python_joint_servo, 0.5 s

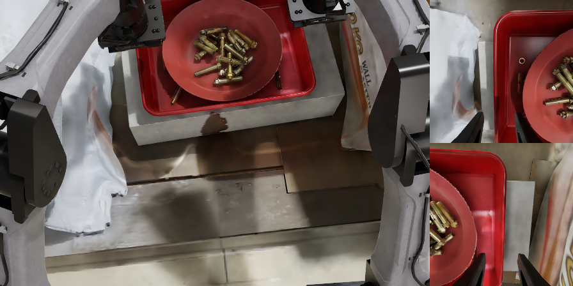R joints 7 125 112 -64 2 1, 476 -201 205, 23 1 -97, 9 -100 1, 37. L joints -22 126 116 -67 -6 -27, 452 95 207, 23 2 -97, 8 -100 -1, 36. Camera 1 -13 907, 34 -1 -94, -7 -100 -1
right.servo_j([0.129, 2.173, 1.960, -1.112, 0.028, 0.025])
right.gripper.move(0.037)
left.servo_j([-0.389, 2.203, 2.017, -1.163, -0.102, -0.469])
left.gripper.move(0.036)

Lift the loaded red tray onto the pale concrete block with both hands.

right.servo_j([0.131, 2.176, 1.967, -1.120, 0.021, 0.031])
right.gripper.move(0.038)
left.servo_j([-0.387, 2.213, 2.026, -1.173, -0.090, -0.462])
